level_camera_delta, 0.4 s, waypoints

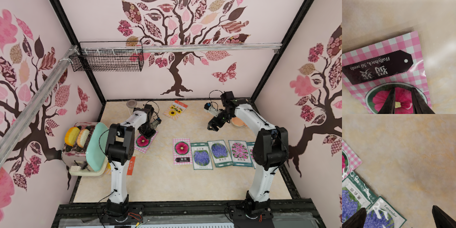R 246 767 560, -32 92 24, 63 2 78, 93. L -154 869 527, -1 100 3, 75 3 -66, 24. Camera 888, -1 77 64, 100 1 0

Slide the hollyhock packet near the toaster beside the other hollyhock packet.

R500500499500500499501 L509464496503500497499
